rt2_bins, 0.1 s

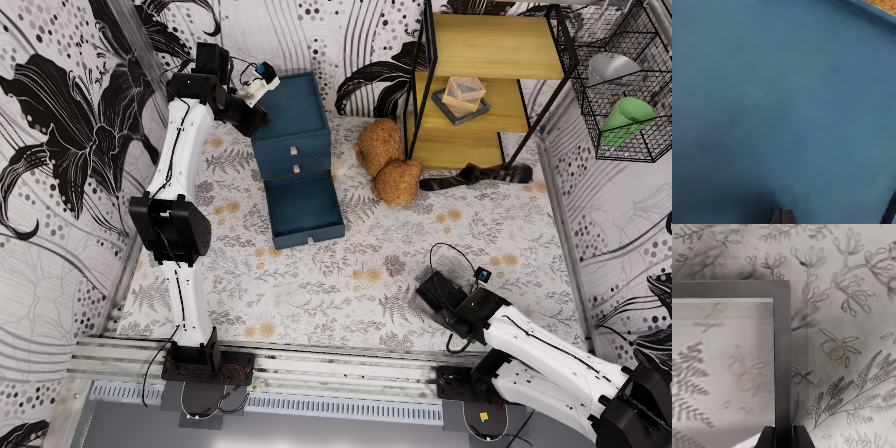R 144 -248 43, 30 -21 -93, -50 -87 3, 7. L 520 223 238, 45 -42 -79, -67 -74 1, 0. Camera -87 18 922, 45 3 -89, 6 -100 0

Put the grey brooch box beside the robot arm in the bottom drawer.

0 141 144 143 133 122 137 255 128 128 128 128 128 128 255
